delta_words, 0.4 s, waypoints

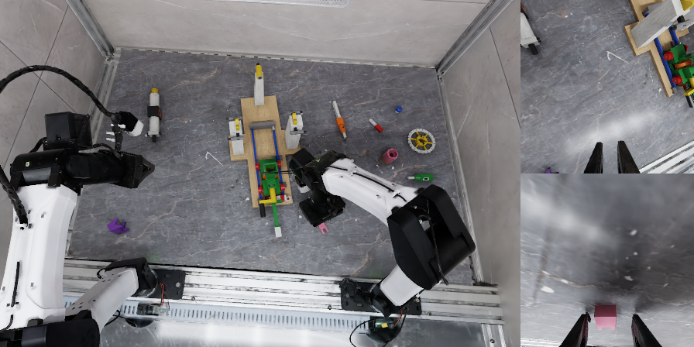R 181 810 160, 14 96 -26, 89 -1 45, 40. L -252 633 243, 37 86 36, 92 -28 -28, 13. Camera 829, 1 94 34, 100 -1 0

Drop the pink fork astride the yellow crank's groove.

R left 5 down 5 away 3 tipaway 1 tipleft 1 close 36 L left 1 near 1 tipaway 0 close 1
